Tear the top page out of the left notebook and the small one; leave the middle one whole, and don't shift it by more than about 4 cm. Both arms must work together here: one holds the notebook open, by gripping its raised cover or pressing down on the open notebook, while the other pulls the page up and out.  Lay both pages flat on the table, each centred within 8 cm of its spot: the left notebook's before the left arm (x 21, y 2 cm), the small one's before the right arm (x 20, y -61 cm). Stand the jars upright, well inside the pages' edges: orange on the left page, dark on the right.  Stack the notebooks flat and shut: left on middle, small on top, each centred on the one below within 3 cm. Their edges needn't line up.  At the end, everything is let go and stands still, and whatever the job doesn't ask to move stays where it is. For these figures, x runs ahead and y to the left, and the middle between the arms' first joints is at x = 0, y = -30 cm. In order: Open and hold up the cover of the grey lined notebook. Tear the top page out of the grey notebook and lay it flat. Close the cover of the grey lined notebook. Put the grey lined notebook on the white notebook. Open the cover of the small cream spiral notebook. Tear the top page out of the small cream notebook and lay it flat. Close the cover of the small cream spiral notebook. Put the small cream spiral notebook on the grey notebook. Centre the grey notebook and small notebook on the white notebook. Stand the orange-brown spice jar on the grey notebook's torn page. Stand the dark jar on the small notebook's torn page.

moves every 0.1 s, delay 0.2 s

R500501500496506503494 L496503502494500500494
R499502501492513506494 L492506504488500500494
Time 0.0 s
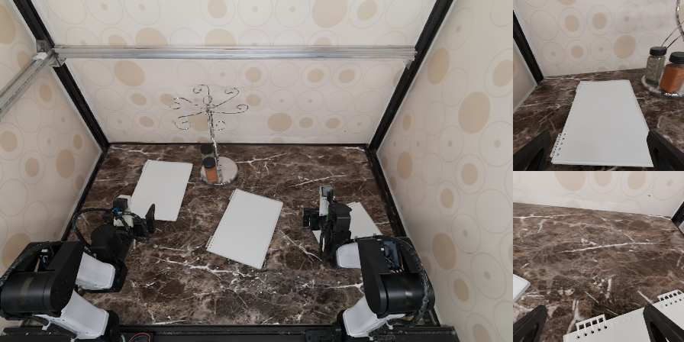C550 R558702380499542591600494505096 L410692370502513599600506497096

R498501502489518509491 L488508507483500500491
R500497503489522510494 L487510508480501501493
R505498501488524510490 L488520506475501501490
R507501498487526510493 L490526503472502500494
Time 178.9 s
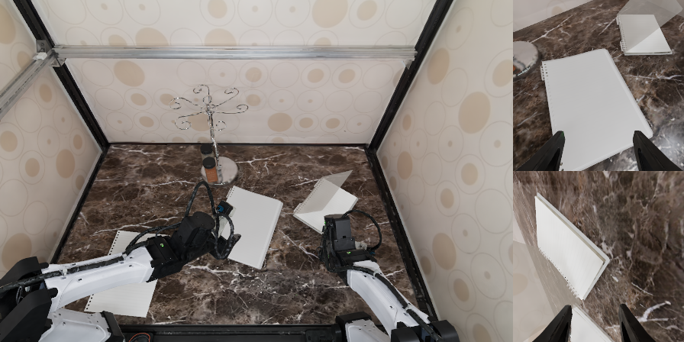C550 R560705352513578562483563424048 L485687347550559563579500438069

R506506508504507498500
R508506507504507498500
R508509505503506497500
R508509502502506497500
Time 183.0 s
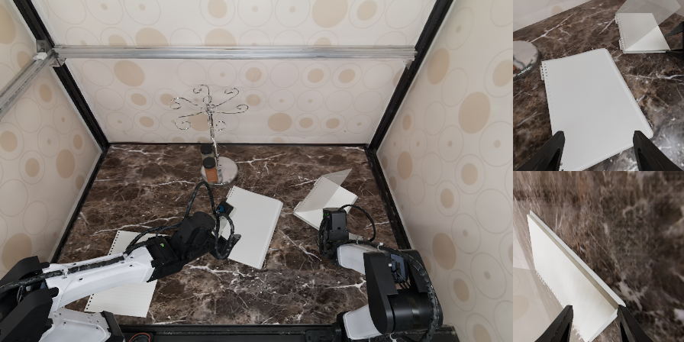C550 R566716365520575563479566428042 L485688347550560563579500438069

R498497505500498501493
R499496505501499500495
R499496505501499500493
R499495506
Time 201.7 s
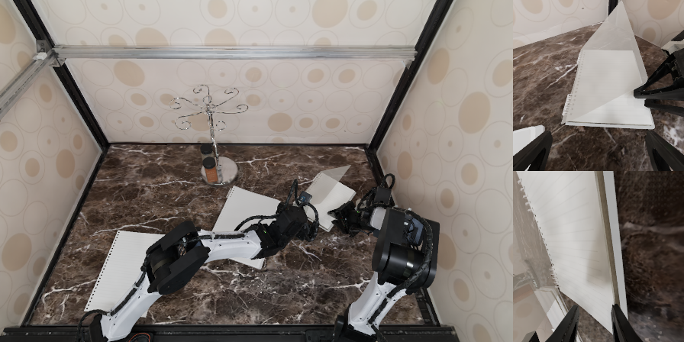C550 R569714375457574551546567442034 L544702372551545574582500443093

R500500500500500499492
R500500500500500500494
R500500500500500500492
R499500501500500500495
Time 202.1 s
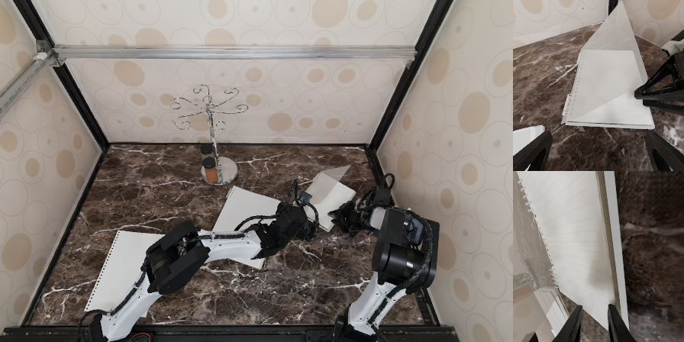C550 R569714376457575551546567442024 L544702372551545574582500443093

hold
hold
hold
hold
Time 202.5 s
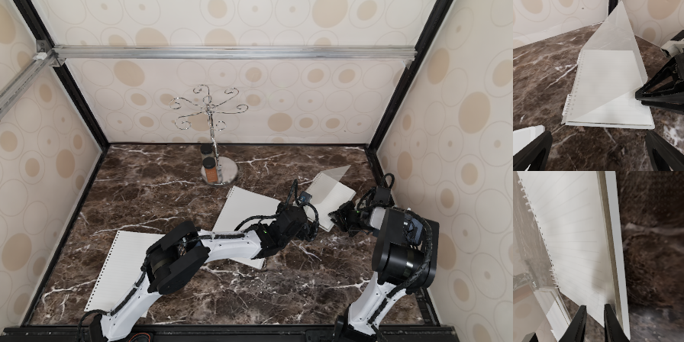C550 R569714376457575551547567442019 L544702372551545574582500443093

hold
R504498496503500503500
R507497492506500505500
R506497491506500505500
R505495490509499508515
R502491493513498509515
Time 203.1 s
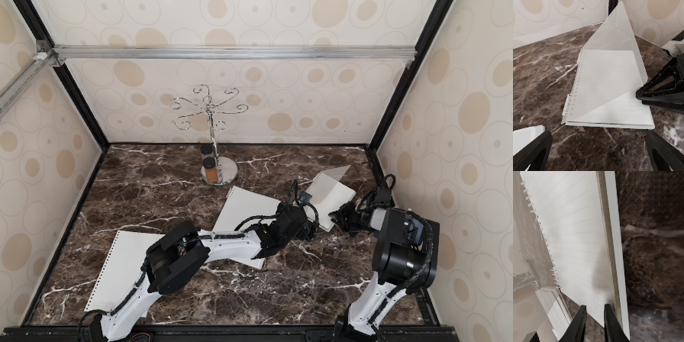C550 R570715374456573553544568442019 L544702372551545574582500443093

R502489494514497509508
R499489497513497507516
R496489502511497505516
R494491503508497504509
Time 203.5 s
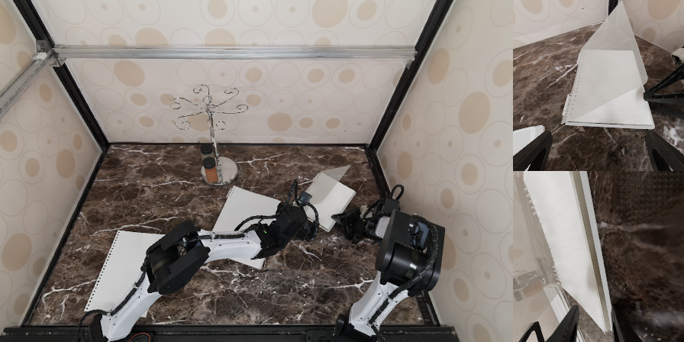C550 R572715372452565558538576447041 L544702372551545574582500443093

R495495502505498503500
R495496501503499503500
R494498501502499503500
R493499499501499503500
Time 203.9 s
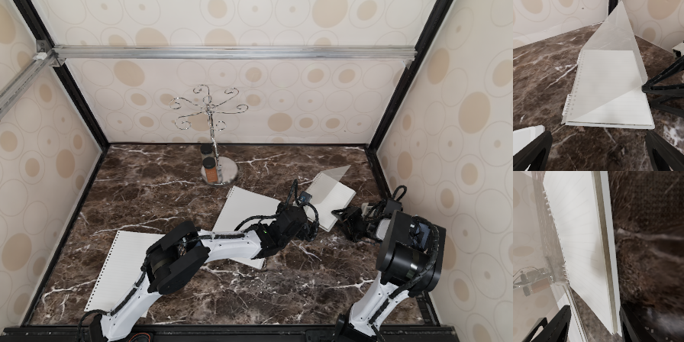C550 R572713374451561562538579452050 L544702372551545574582500443093

R493500498501498503500
R494501497500498503500
R495501496500498503500
R495501496500498503500
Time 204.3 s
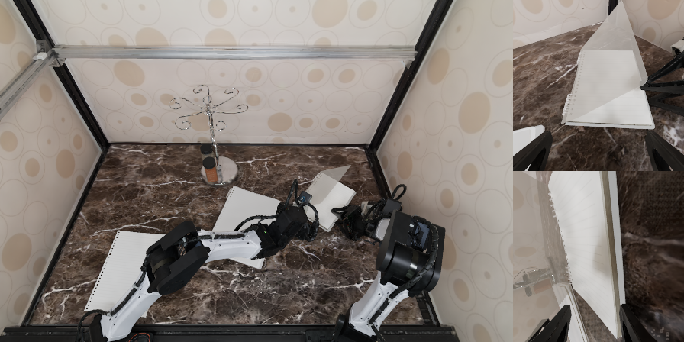C550 R572713375451560563537580453050 L544702372551545574582500443093

R495501496500498503500
R496501496
R497502496
R498502497
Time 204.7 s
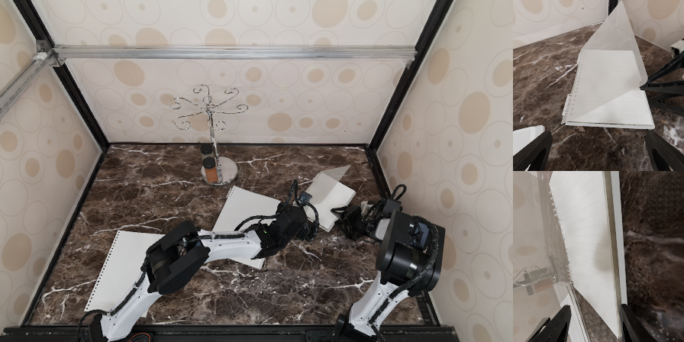C550 R571712375449559562537581453050 L544702372551545574582500443093

R499501498
hold
hold
hold
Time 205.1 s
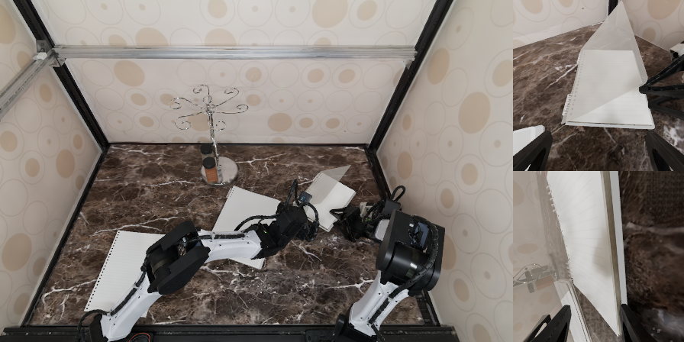C550 R570713374448559562536581453050 L544702372551545574582500443093

R500500500
R500500501
hold
R500500502
R499500502500501499493
R499500502500501499493
R499500502500501499492
R500499503500501499495
R500499503500501499494
R501500503
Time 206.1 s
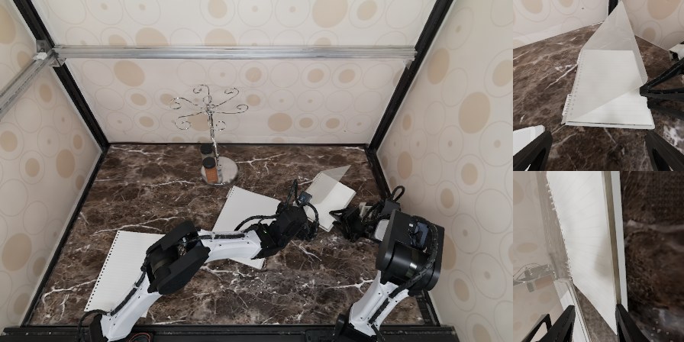C550 R569713374448559562536581454039 L544702372551545574582500443093

R501500503500501499494
R501499503500501500495
R500499502500500500494
R500499502
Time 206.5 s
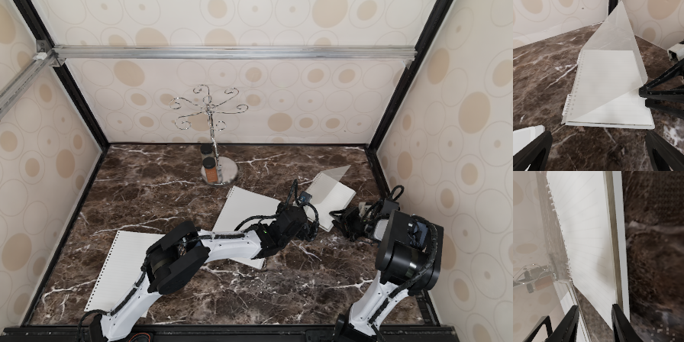C550 R569713375448559562536581453032 L544702372551545574582500443093

R500499502500500500494
R500499502
R500499502
R500499502
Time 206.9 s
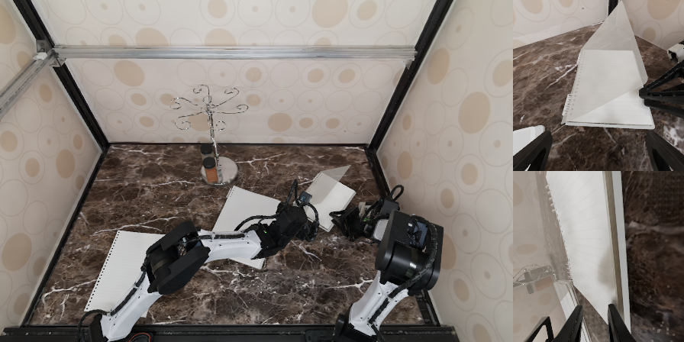C550 R569713375448559562536581453025 L544702372551545574582500443093

R500499502
R501499502
hold
hold
hold
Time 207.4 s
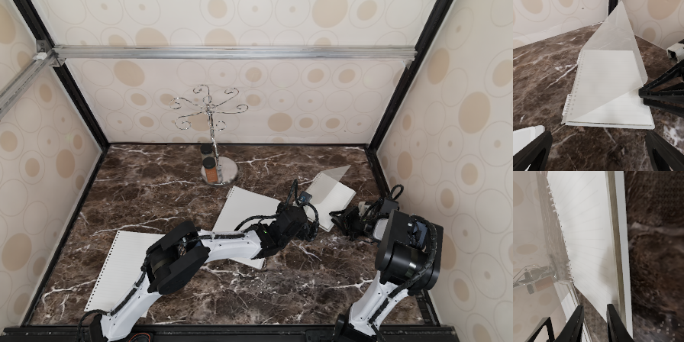C550 R569713375449559562536581453024 L544702372551545574582500443093

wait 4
R502500497
R503500495
R504500493500500500506
R504500492500499500505
R503500493500499500519
R502499494500499500516
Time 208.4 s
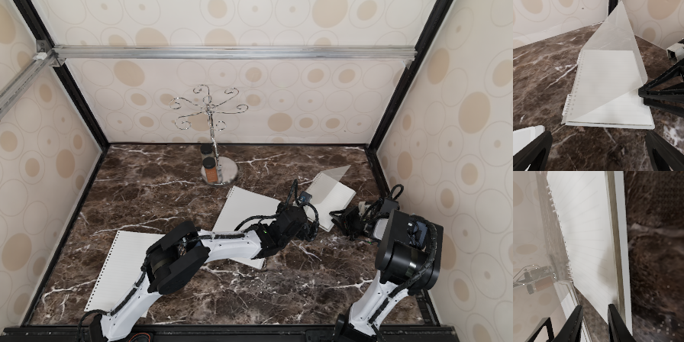C550 R570713375449559562536580453029 L544702372551545574582500443093

R500499495501499500509
R500498496
R500498496
R500498496
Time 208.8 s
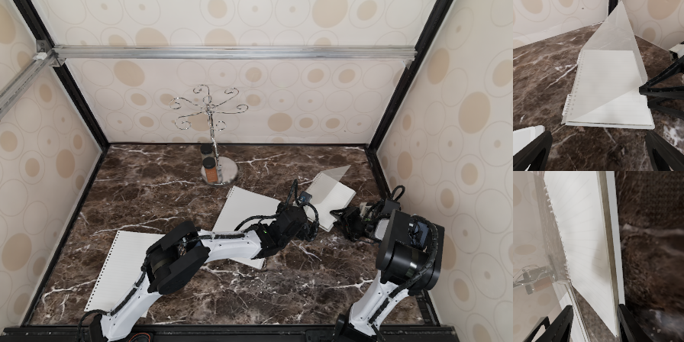C550 R570713374449560562536580452045 L544702372551545574582500443093

R499498497501499501508
R497498498501499501508
R496498500501499501505
R495498502
R495497503
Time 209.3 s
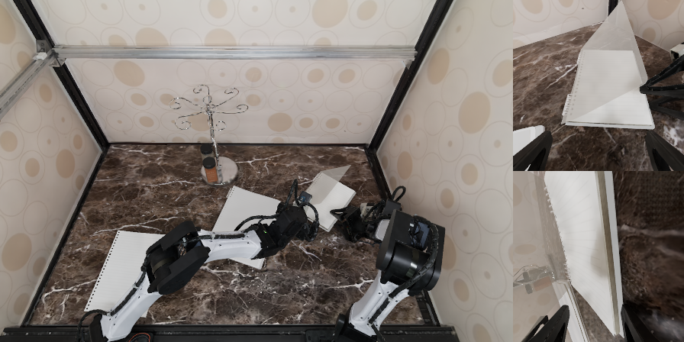C550 R571714374449560562536580453053 L544702372551545574582500443093

R495497504
R495497505
R495497506
R495498506
R496498506
R497498506
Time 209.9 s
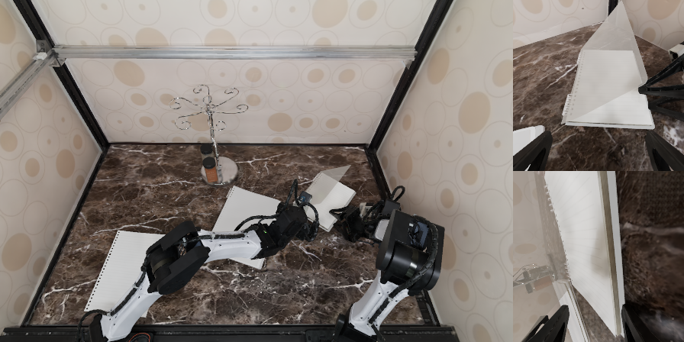C550 R570713374448559562536580453053 L544702372551545574582500443093

R497498505
R497499505500501500492
R497499506500501500492
R497499506500501500492
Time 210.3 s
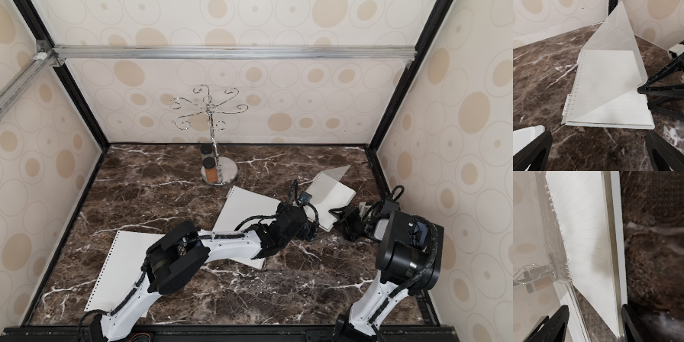C550 R570713375448559562536581453050 L544702372551545574582500443093

R498499505
R499500505500501499493
R500500505500501499495
R500500505500501499493
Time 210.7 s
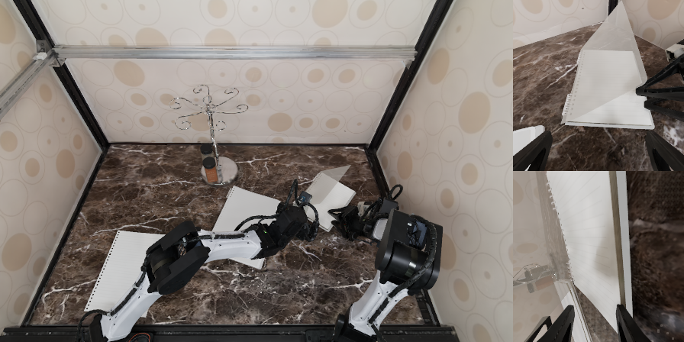C550 R569713375448559562536581453040 L544702372551545574582500443093

R500500505
R500500506500501499494
R500500505
R501500505
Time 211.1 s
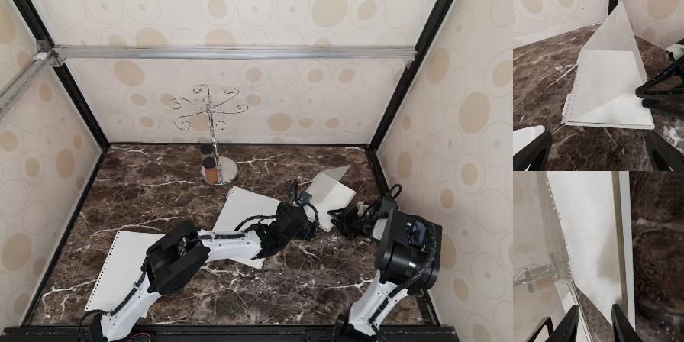C550 R568713376448559562536581453032 L544702372551545574582500443093

R502500504
R502500504
R502500504
R501501503
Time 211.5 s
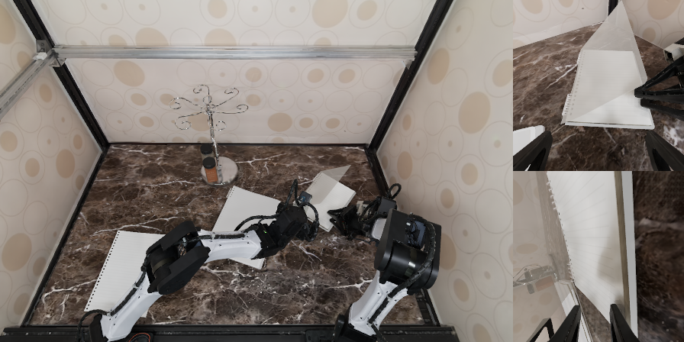C550 R568713376448559562536581453031 L544702372551545574582500443093

R500502501
R500502500
hold
hold
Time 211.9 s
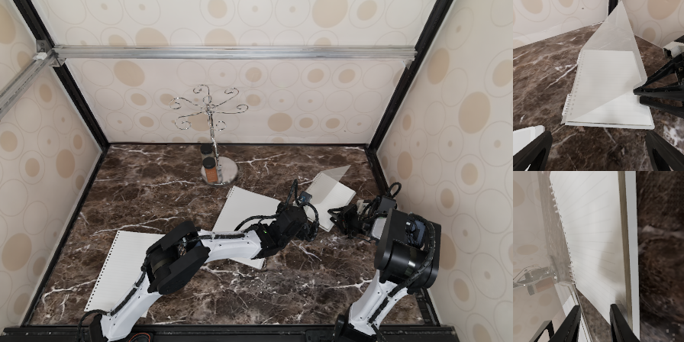C550 R568713377449559562536581453031 L544702372551545574582500443093

hold
R503500497
R505500493
R507500491
R507500488
R505500489500499500511
R502499490500498501511
R499498491500498501521
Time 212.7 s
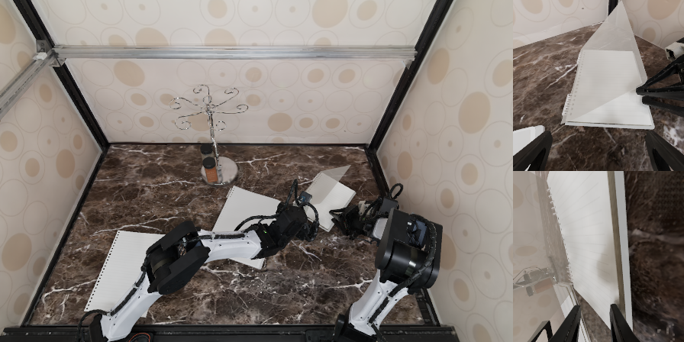C550 R570713376450560562536580452035 L544702372551545574582500443093

R498498492500498501515
R497498494501498501508
R497499495
R496499496
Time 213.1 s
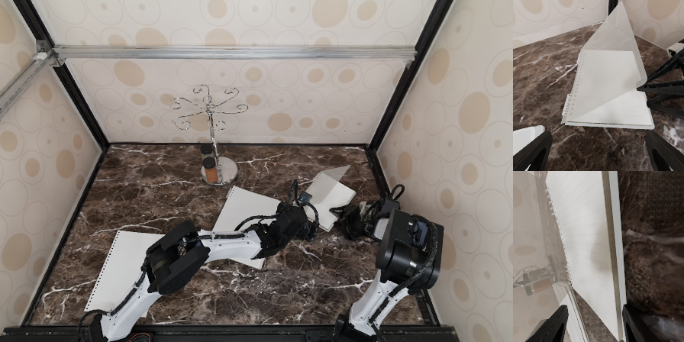C550 R570713376449560562537580453055 L544702372551545574582500443093

R496499497
R496499498
R495499499
R495499500
R495499501
R496499501
R497500501
R498500500
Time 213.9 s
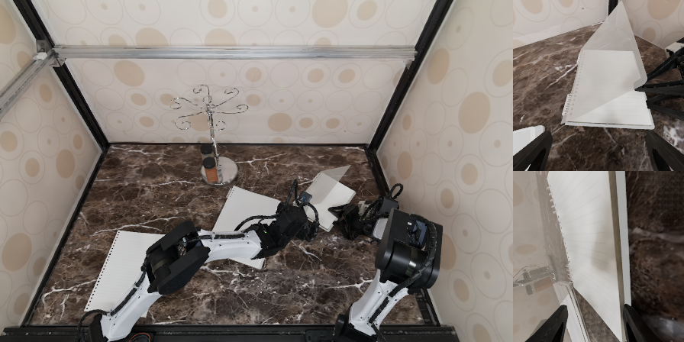C550 R569713376449559562537580453056 L544702372551545574582500443093

hold
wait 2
R498500501
R497500501
R497500501
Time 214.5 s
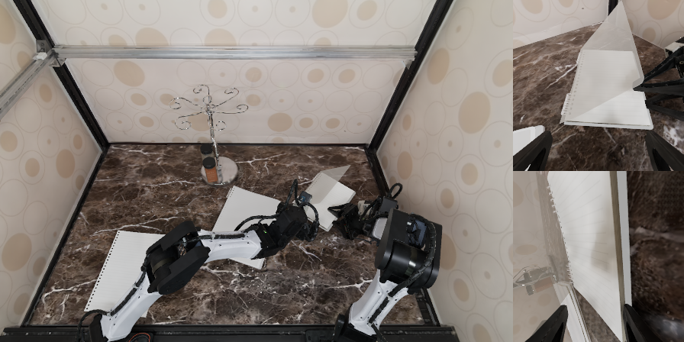C550 R569713376449559562537581453056 L544702372551545574582500443093

R498501501
R498501501499500501496
R498501502
R498501502500500500493
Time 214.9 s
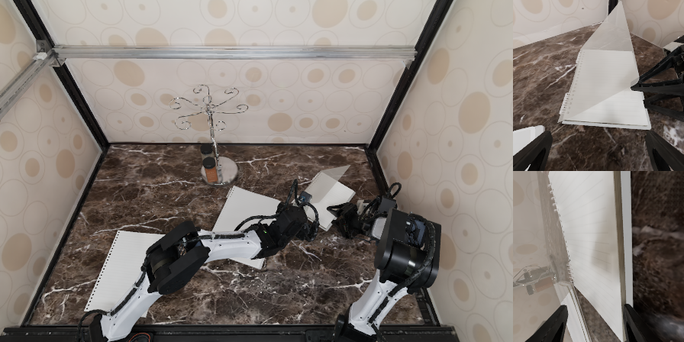C550 R568713377448559562536581454055 L544702372551545574582500443093

R499499503
R499499503500500500494
R499499503
R499499503500500500495
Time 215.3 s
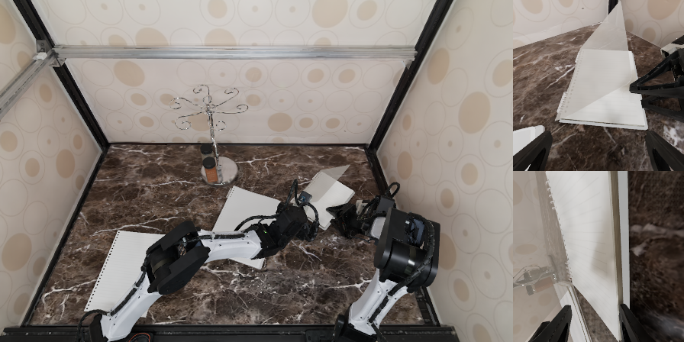C550 R568713377448559562536580453047 L544702372551545574582500443093

R499499503
R500499503501500500494
R500499504
R500498503
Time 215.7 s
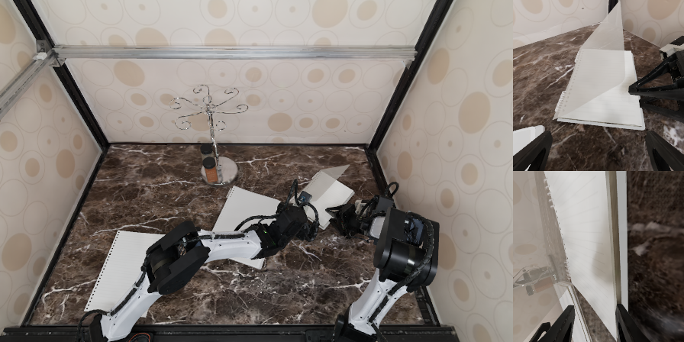C550 R567713377448559561536580453040 L544702372551545574582500443093

R500498502
R501498502
R501498502
R501498502
